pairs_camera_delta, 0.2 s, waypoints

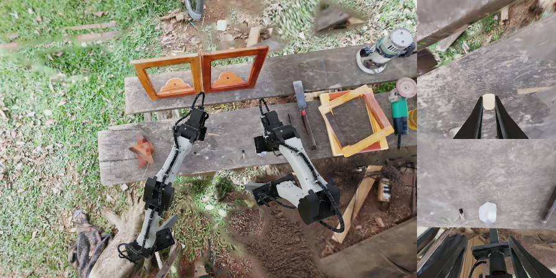R 249 31 996, 0 19 98, 99 -13 3, 68. L -57 -42 1090, 7 -9 99, 96 28 -4, 19. Camera 1093, 0 -18 -98

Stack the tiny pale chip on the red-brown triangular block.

R: position x=-1 y=+0 z=+0 rotation rx=+0.0 ry=+0.0 rz=+0.2 grip=+1 | L: position x=-108 y=+33 z=-43 rotation rx=+1.4 ry=-1.6 rz=-11.3 grip=-6
